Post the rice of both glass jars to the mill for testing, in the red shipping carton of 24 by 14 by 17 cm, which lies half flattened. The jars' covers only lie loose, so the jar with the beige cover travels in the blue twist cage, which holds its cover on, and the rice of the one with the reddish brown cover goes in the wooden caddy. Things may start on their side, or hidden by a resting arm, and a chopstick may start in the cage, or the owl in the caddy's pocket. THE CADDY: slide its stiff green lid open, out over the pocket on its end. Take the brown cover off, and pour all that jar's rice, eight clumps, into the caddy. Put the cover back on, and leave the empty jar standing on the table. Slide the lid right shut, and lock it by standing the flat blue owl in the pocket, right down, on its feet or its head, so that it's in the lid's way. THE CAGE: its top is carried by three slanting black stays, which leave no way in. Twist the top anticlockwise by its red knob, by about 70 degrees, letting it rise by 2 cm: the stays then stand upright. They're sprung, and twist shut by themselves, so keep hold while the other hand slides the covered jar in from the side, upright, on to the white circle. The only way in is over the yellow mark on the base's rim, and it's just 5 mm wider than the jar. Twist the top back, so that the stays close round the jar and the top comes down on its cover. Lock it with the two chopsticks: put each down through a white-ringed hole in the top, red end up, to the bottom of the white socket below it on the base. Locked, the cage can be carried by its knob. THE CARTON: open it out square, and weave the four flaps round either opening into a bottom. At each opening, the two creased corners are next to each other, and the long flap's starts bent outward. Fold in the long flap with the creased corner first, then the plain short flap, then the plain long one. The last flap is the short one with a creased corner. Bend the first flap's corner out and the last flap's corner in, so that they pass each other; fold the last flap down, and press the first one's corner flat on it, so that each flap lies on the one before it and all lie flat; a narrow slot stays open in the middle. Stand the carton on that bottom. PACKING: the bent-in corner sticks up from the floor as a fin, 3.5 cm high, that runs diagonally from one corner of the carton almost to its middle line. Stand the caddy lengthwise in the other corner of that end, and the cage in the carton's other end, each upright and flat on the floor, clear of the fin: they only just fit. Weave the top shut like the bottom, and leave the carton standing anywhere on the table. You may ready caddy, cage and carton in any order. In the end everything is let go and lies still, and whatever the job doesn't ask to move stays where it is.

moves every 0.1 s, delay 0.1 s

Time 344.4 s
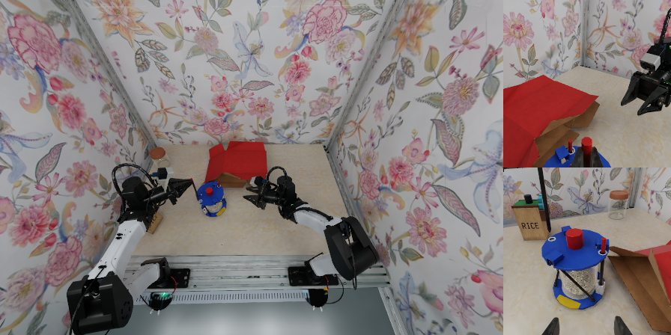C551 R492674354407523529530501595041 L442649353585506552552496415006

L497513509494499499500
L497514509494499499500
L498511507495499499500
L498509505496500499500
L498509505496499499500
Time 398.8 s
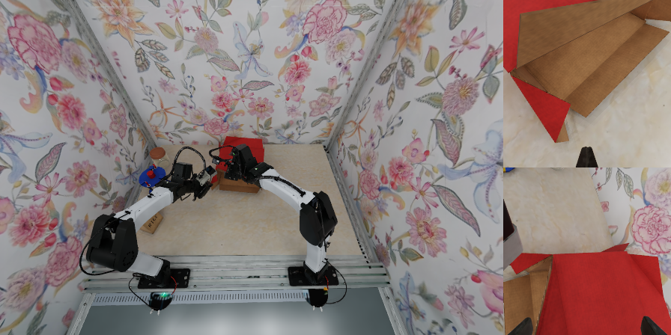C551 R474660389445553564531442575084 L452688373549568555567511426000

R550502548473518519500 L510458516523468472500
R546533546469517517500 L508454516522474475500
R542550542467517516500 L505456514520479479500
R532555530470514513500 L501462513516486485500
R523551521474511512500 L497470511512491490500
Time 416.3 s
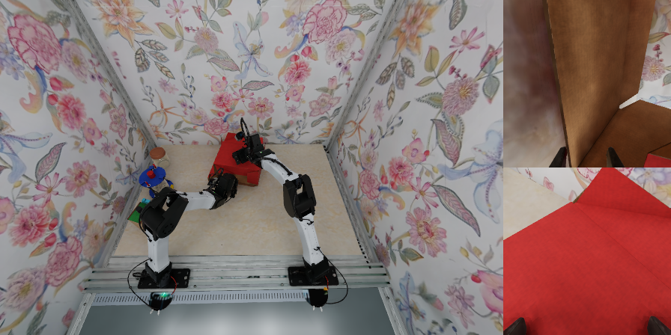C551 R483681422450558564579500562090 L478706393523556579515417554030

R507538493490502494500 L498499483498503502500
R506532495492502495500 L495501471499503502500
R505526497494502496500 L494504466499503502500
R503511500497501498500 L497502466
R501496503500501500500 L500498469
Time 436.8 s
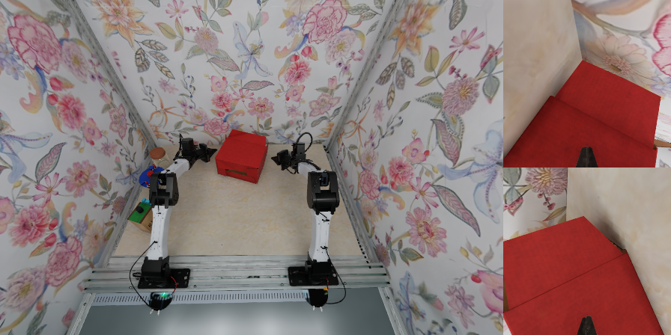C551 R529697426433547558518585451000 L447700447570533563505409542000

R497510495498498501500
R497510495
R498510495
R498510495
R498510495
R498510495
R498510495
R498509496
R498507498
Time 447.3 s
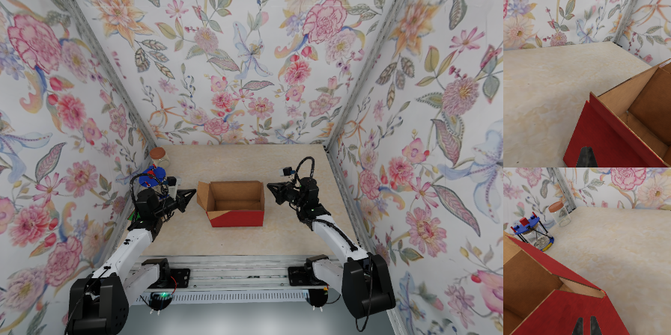C551 R517664361426526562567538564009 L439667357567520572574476437000

R504483497465542489517 L515470510493480514500
R504495482464542484511 L529487500487483517500
R508518465467538473507 L539508489484490519500
R514536454470535464500 L541522485483493521500
R525546453478528459500 L540533485485495521500
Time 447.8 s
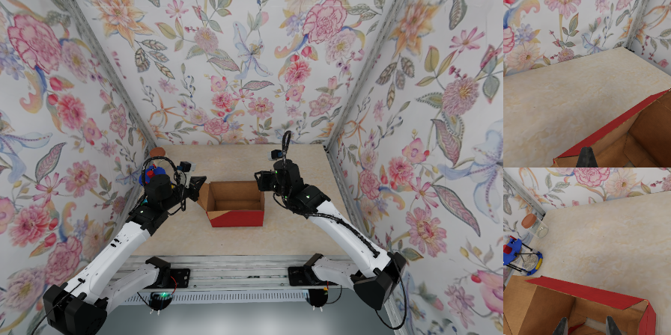C551 R505644354452553570586542528029 L457650356558531576581489442000

R533542458486522458500 L543533484488497521500
R538532471494517464500 L539526492494495514500
R534521480498513470500 L535517501499493508500
R527512492501511480500 L524510508502491503500
R520506499502509487500 L519502511504491500500
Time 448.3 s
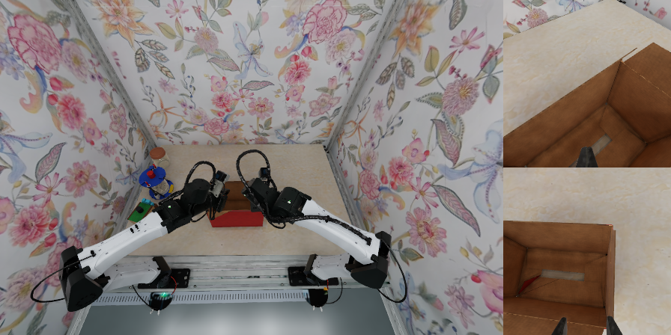C551 R508655338486576564599508512029 L478662349553552567579499438000

R516504504503508491500 L510492511506492498500
R511502505503506493500 L505488510505493496500
R508502505503505495500 L500488509505494496500
R507503506503505495500 L499490508503495497500
R507503506503505495500 L500492506503496498500
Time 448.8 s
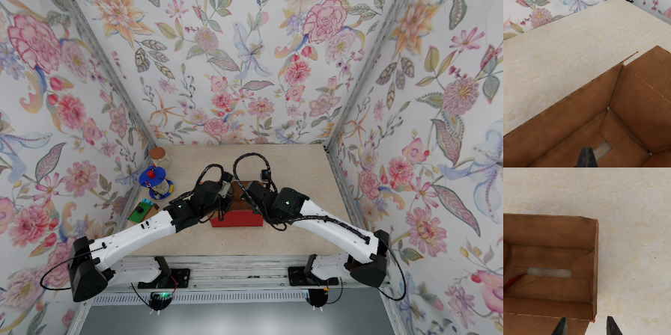C551 R511655337492576564600502509029 L482663350550551570581501442000

R507503505502505495500 L500493506502496498500
R506503505502505496500 L500494505502496498500
R506503505502505496500 L500495505502497498500
R506503505503504496500 L500495505502497498500
R506503505503504496500 L500495505502497498500
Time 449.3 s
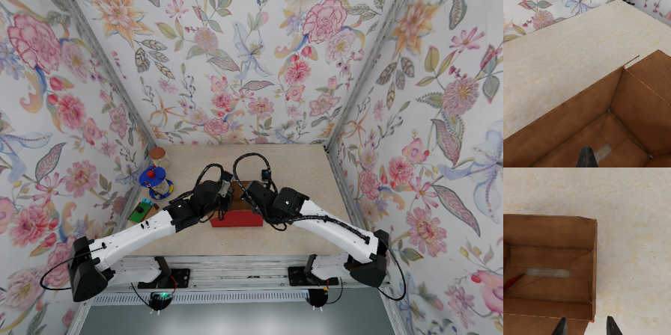C551 R511655337493576564600502508029 L482662351549551571582501442000

R506503505503504496500 L500495505502497498500
R506503505503504496500 L500495504502497498500
R506503505503504496500 L500495504502497498500
R506503505503504496500 L500496504502497498500
R505503505502504496500 L500497503
R504504503501503496500 L500497503
R502505502500502497500 L500498503
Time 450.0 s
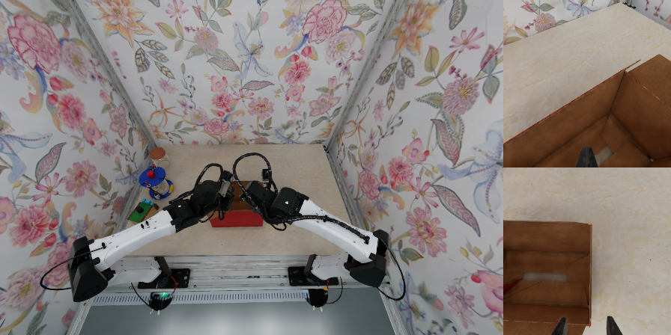C551 R512655338496575566600500506029 L482661351549549572582501443000

R502503501 L500499502
R502503500 L500499502
R502503500 L500499502
R502503500 L500499502
R502503500 L500499502
R502503500 L500500502
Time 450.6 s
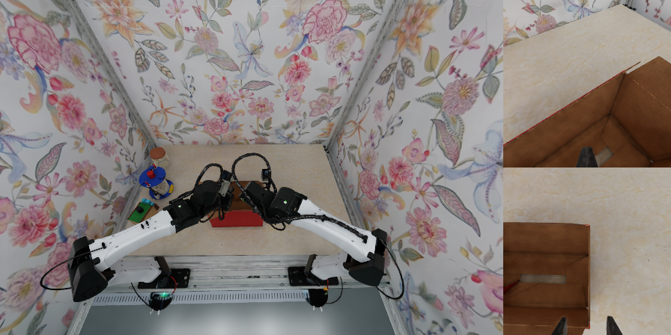C551 R512655338497575567600500505029 L482661351549549572583501444000

R502503500
R501503500
R501502500
R501502500
hold
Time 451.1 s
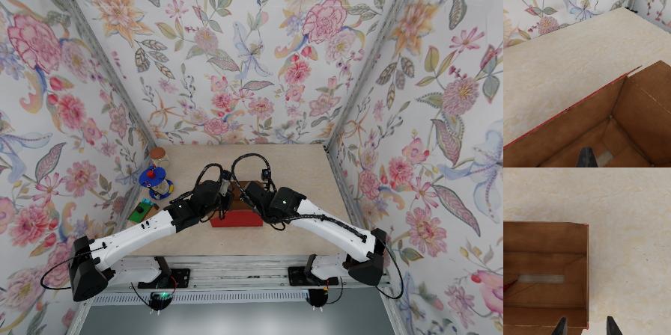C551 R513656338498575566600499505029 L482661352548548573583500445000

hold
R499510507500500498500
R497519515500500497500
R495524520
R494523524
R493519524501498502500
R491517524502497503500
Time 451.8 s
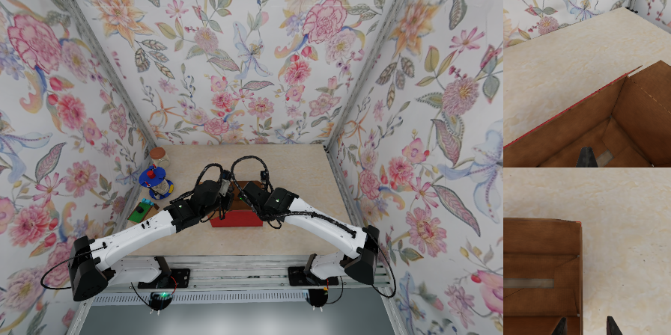C551 R514664343504576565600493502029 L482661352548548573583500445000

R489510517501496503493 L502505506
R488505509501496503493 L504510512
R489499505500496504474 L506513517
R491499502500496504477 L507513519
R493499501499497503493 L506511521500501500500
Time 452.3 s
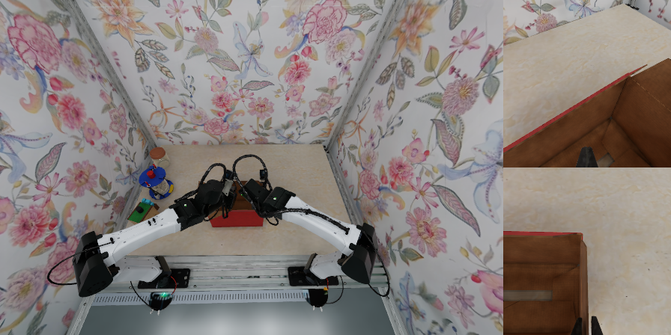C551 R513668348504575566600493503005 L484664355548549573583500445000

R494499501499497503500 L507509521
R494499501499497503500 L504495524503501498500
R494499501499497503500 L501479528506499497500
R494499501500498503499 L499474528506499497500
R494500501499498503499 L500477525505500498500
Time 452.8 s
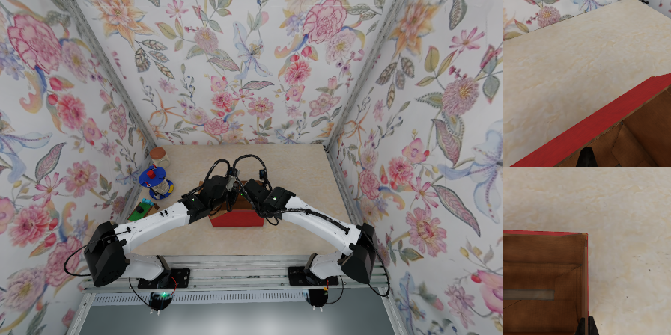C551 R513668348503575566600493503003 L485669363546550573585501447000

R494500501499498503499 L499489522502502500500
R494500501499498503499 L499495521500502501500
R494500501499498503499 L498499521
R494499501499498503499 L498503519499502502500
R494500501499497503499 L498502514
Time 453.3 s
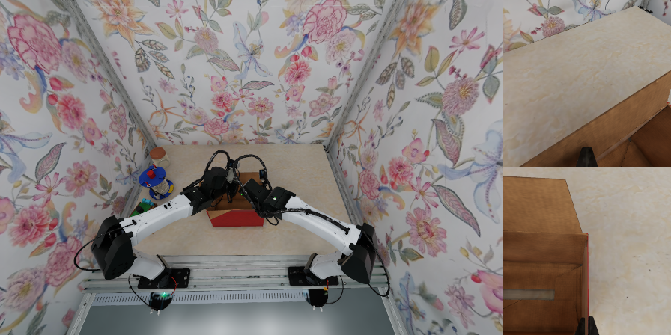C551 R513668348503575566600493503003 L485667370546549574584501446000

R494499501499498503499 L498500509
R494499501500498503527 L497485498501502500500
R494499500500497503527 L496471490501503499500
R494489491500497502518 L492462485501503499500
R495480481499498502500 L489453481502503498500
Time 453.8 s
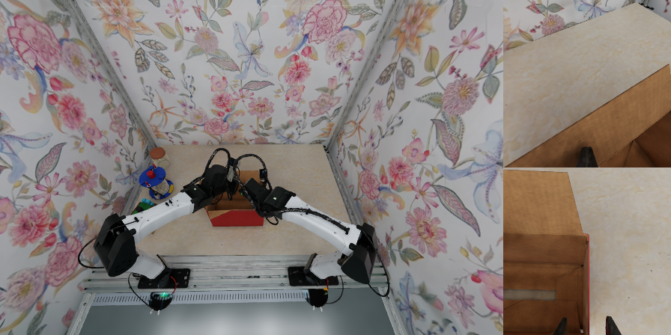C551 R513668348502575566600494503028 L485666371546551573584501446000

R497469474 L469463501502499500514
R500461471 L451478521500495503506
R512466474496491509500 L434494534498491507507
R522473476490481515500 L428501536497491508500
R528480477490469519487 L431503528496493507516
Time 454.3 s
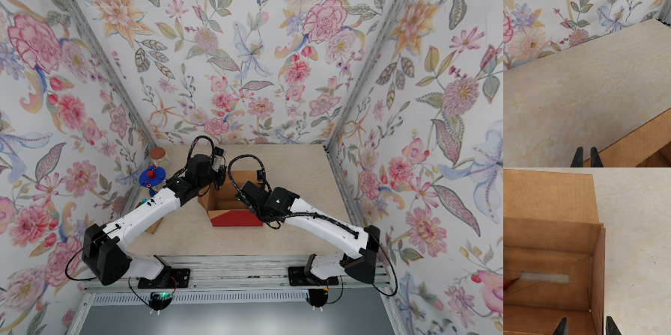C551 R511659340494577564600499510028 L468656378539549578589502454008

R522486476492459520487 L433503524496494507513
R511496475500450517485 L432506519495494506519
R503498478508446517491 L432508516494494505513
R500496481520446516490 L430511511493494504519
R499490482531448517500 L430511507493494504513
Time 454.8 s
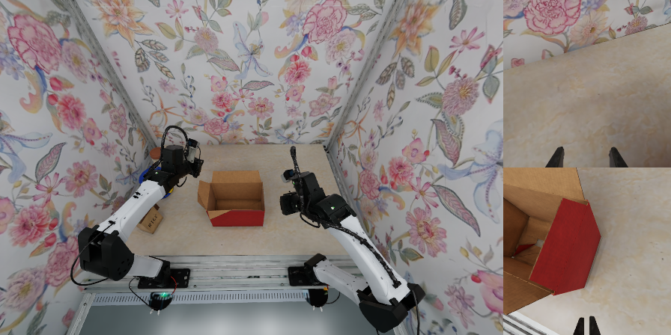C551 R530658335460577550590521539002 L437658388522554581595506470037

R495484483538454514500 L430513501493494503514
R493480485541460511500 L431514498492494502508
R489477487538467508500 L432517493492493500505
R489479489533473506500 L432520490491493499500
R488481491524480505500 L433522484491493498500
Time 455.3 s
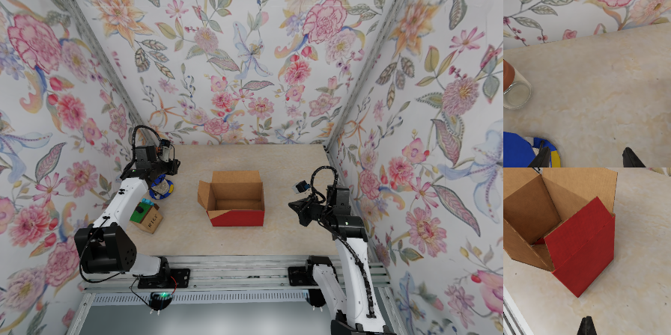C551 R536659332434553553568512573000 L406664390507561579599507486053

R488484493517485504500 L435525481490493497500
R489485494512489503500 L444525479490494495500
R491487495509491503500 L453525478491495495500
R492489496507493503500 L468520481493498495500
R493490496506494504500 L477515484494499495500
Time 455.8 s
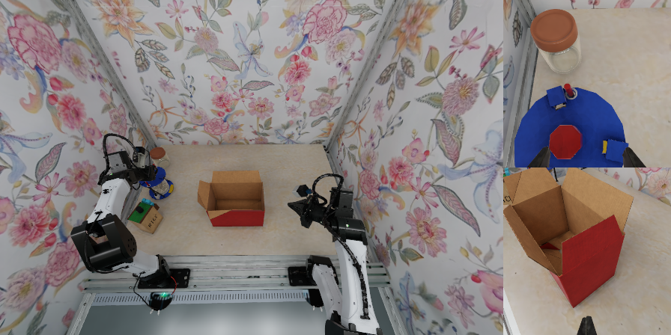C551 R535657331428546552559502580000 L378672383496569573600503502054

R493490496505494504500 L490511489495502496500
R493491496505495504500 L498508492496503496500
R494491496505495503500 L503503495498503497500
R494491496504495503500 L503500496499503498500
R494491496504495503500 L502500496499503498500
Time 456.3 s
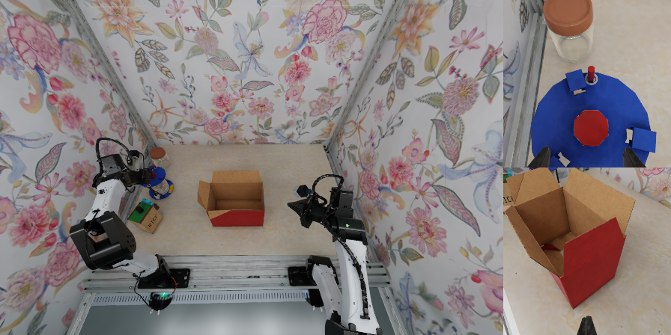C551 R534656331427545552559501581000 L374675381496571570600501504054

R494491496504495503500 L502500496499503498500
R494491496504495504500 L502500496499502498500
R494491496504495504500 L502500496499502498500
R494491496504496504500 L502500496499502498500
R494491496504496503500 L502500496499502498500
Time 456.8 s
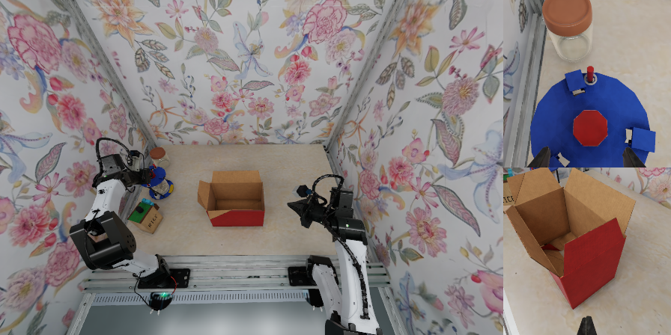C551 R534656331427545552558501581000 L374675381497571570600501503054

R494492496504496503500 L501500496499502498500
R494492496504496503500 L501500496499502498500
R495492497504496503500 L501500496
R495492497504496503500 L501500496
R495492497504496503500 L501500496
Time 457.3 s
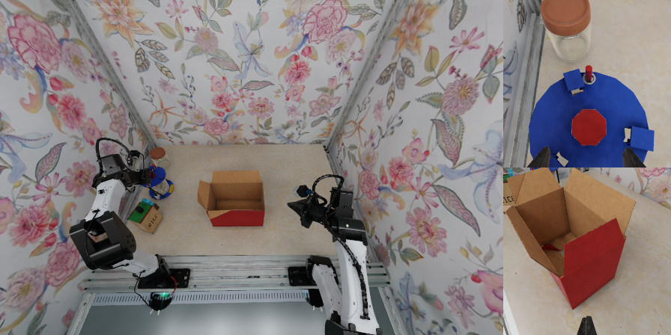C551 R534656331427545552558501581000 L374675381498571570600501503054

R494492497503496503500 L500505502
R494492497503496503500 L500511507
R495492497503496503500 L500517512
R496492497503497503500 L500518516
R496492497503497503500 L500516514
R495493497503496503500 L501514512
R495493497503496503500 L502514509
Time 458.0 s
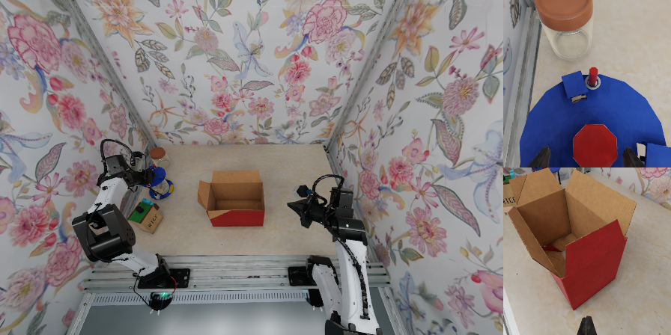C551 R534656331427544551558501582000 L373681385499572569600500502054

R495493497503497503500 L501515507
R496493497503497502500 L501513504500499499495
R496494497503497502500 L501509502500499499495
R496494498503497502500 L501504501500500499460
R496494497503497502500 L502503501500500499460
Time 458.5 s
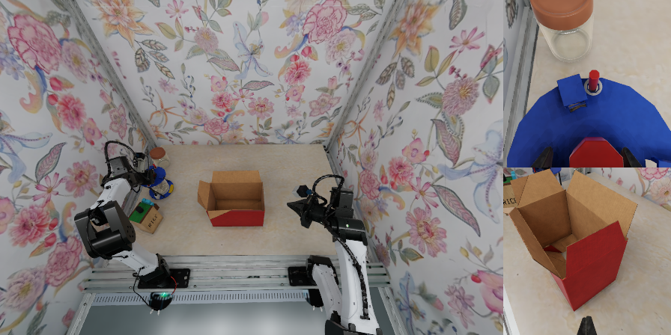C551 R534656331426544551557501582000 L373685387499572570600500502041

R496494497503497502500 L501502500499500500469
R496494498503497502500 L499501499499499500471
R496494497503497502500 L499501499499499500471
R496494498503497502500 L499501499499499500471
R497494498503497502500
R497494498503497502500
R496494497503497502500
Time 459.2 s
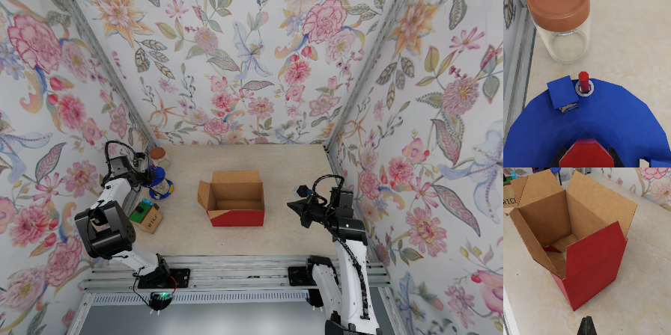C551 R534656331426544551557501582000 L374685387499571570600499501030

R496494497502497502500
R496494497502497502500
R496494497502497503500
R496494497502497502500
R496494497502497502500
R496494497502497502500
R496494497502497502500
R496494497502497502500
R497494498502498502500
R497495498502498502500
R497495498502498502500 L499461508509501503490
R497495498502498502500 L498420517517502506490
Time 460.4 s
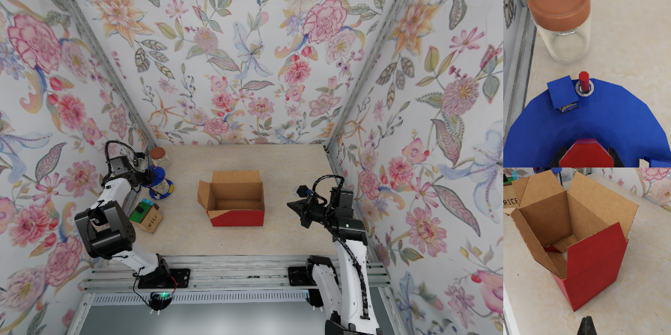C551 R534656331426543551557501582000 L374685387499572570600499502030

R497495498502498502500 L505389521522502507490
R497495498502498502500 L512361527529502508490
R497495498502498502500 L528349529531502508490
R498496499 L542347524531501506490
R499498499 L553356512528500504490
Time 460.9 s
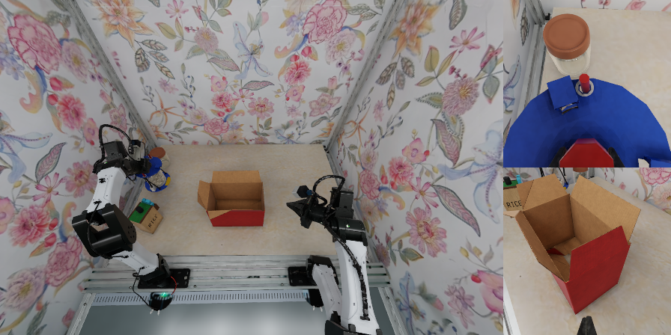C551 R533655330424542550556501583000 L377664390495572570600501505030

L557367499525498501490
L558379487523497499490
L557385481522497498490
L559393476523499498490
L560398474524501497490
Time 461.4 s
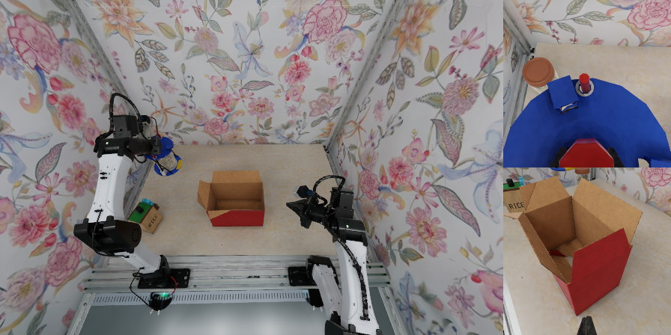C551 R533654330424541550555501584000 L402634389496568573600501504030

L564411474523506497490
L566419472522510496490
L569430472521516495490
L571437473520520495490
L574444471519526495490
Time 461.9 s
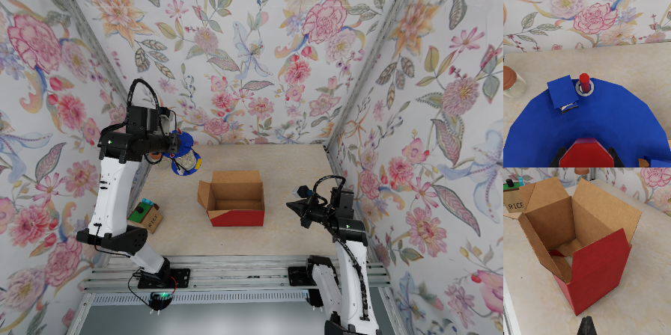C551 R533654330424541550555501583000 L432619376509566574599499488030

L577446469519532494490
L579449465520538493490
L581451461520544492490
L578456463520544491490
L574459467521542489490
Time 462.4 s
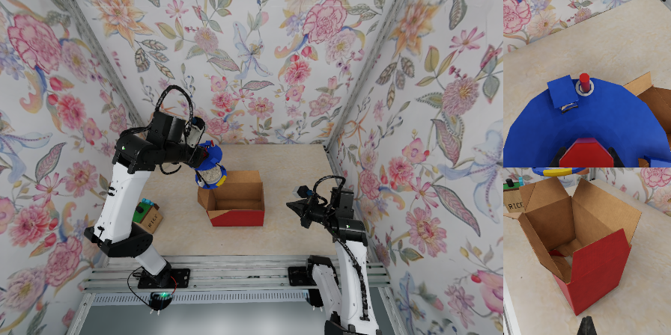C551 R533654330424541550555500583000 L461619359538570560585499447030

L564465482521532487490
L557471495521523485490
L547467503523517482490
L542457506526515479490
L538447505527516476490
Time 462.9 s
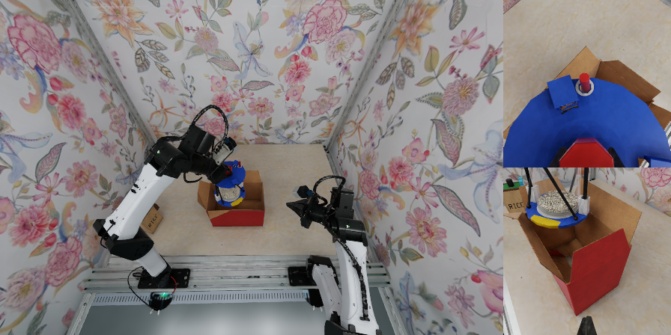C551 R533654330424541550555500583000 L481634352549578539564497424030

L536442503528518475490
L536445502527521475490
L536450500526522476490
L536456499524525477490
L536460499524526477490
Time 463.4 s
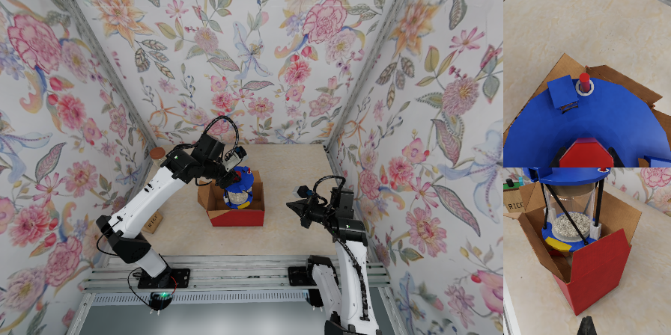C551 R533654330424541550555500583000 L488644353556576533552498415030

L536464499523528477490
L537469499523530477490
L537475501522530477490
L538482504521530477490
L536488506520527477490
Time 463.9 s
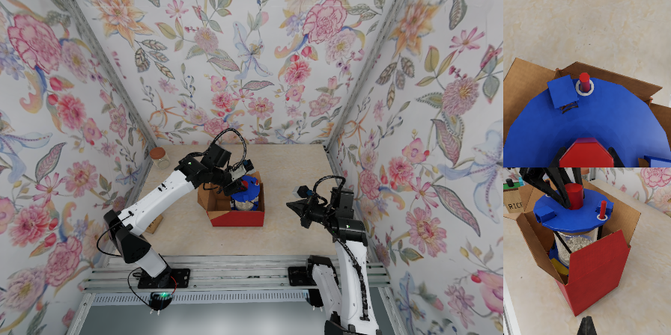C551 R533654330424541550555500583000 L494657350564575518529498404030

L535492507518523478490
L532490508518518478490
L530485509518515477490
L529478510518513476490
L529473511517511476490
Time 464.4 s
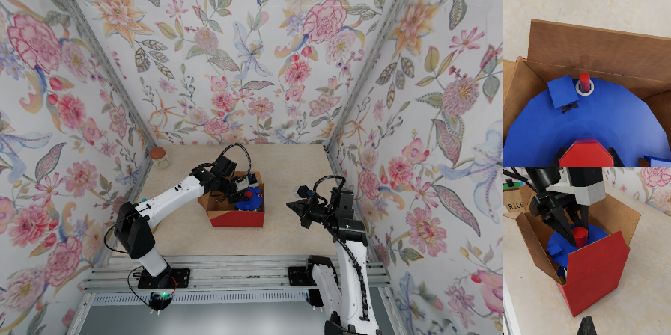C551 R533654330424541550555500583000 L497676350566575508515498401030

L528470512517510476490
L527470512516510476490
L521472509513509480490
L514477506509507486490
L506490501503505494490
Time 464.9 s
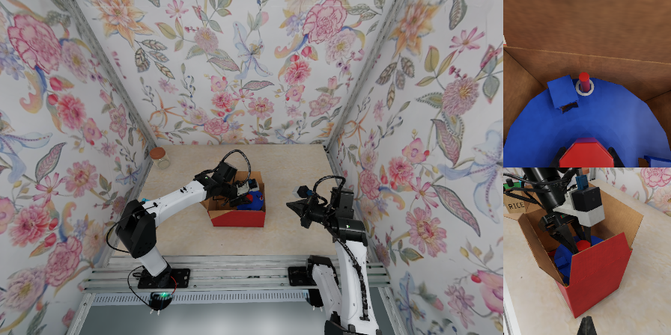C551 R533654330424541550555500583000 L499683351569572509513500401030

L499504498499503500490
L499503498499503499517
L500502498499503499517
L500500498499503499520
L501497498500503498505
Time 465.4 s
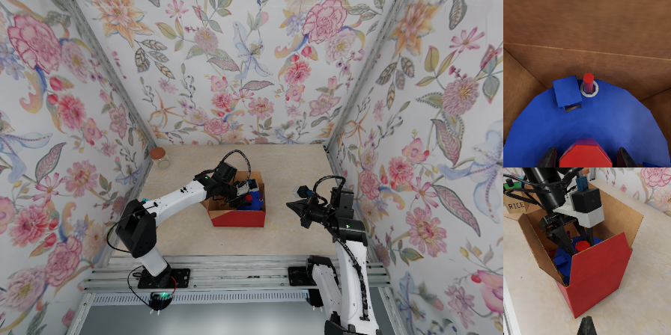C551 R533654330424541550555500583000 L498684350568573508513499401046

L499481499501503498500
L498466499501503498500
L498468500501503497500
L498479499501503497500
L496493495499503499500
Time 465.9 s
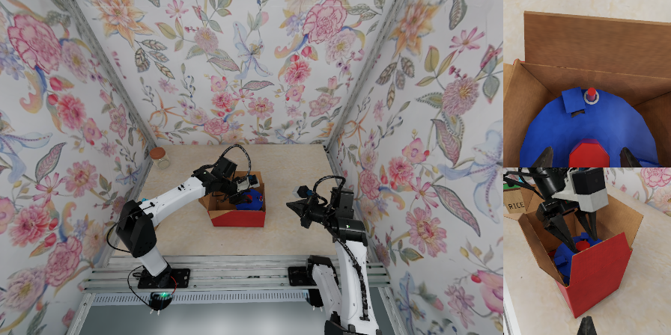C551 R533654330424541550555500583000 L499677351568573508513499401049

L497495495500503498500
L499493496501503497500
L500492498501503497500
L500492498501503497500
L500492498502503497500
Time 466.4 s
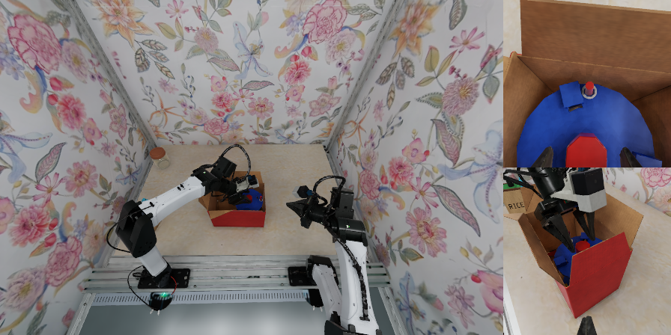C551 R533654330424541550555500583000 L498678350567574507513498401049

L501491498502503496500
L501491499502503496500
L501491499502503496500
L501491499502503496500
L501491499502503496500
L497473498502503496500
L494454498502503496500
L491438498502503496500
L489433494501503497500
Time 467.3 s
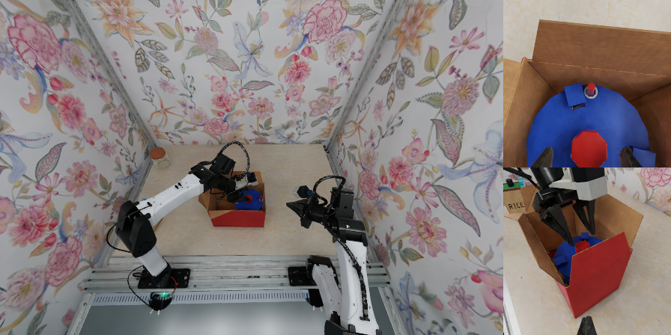C551 R533654330424541550555500583000 L497671352568573508512499401049

L468455498494488502500
L448477504487472506500
L431496510482459508500
L426500514482452508500
L425504511483449507500
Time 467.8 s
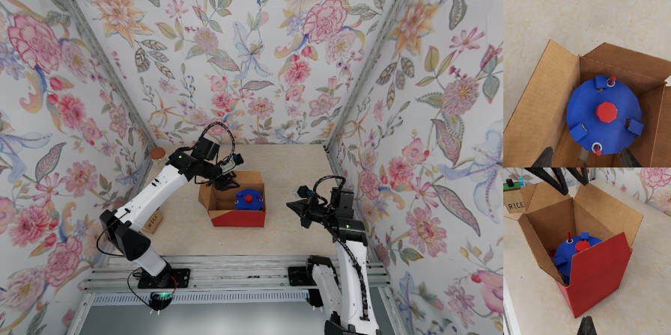C551 R533654330424541550555500583000 L483654356563574521537495407050

L425506508484447507500
L423509505485446506500
L422509503487445505500
L421512498489445505494
L421513495490444505494
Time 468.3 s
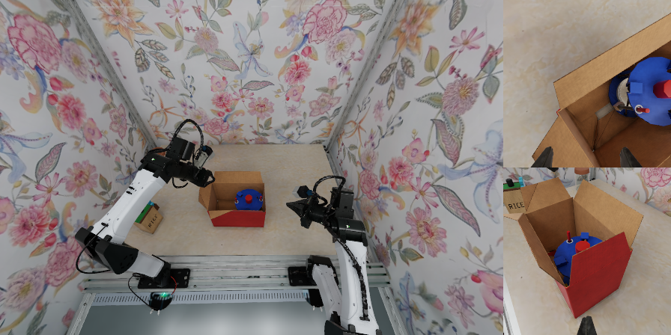C551 R533654330424541550555500583000 L454654360537583541586486450049

L422515490492444505494
L421517487494444505500
L422519482495443505500
L422519480497443506500
L424519476499443507500
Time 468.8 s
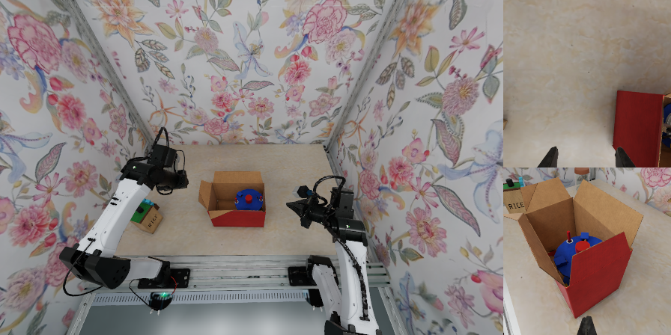C551 R533654330424541550555500583000 L425659356502589546598489517042

L424521473500444509500
L425522468501444510500
L426522465502444512500
L435520464503449513500
L443518465503454514500
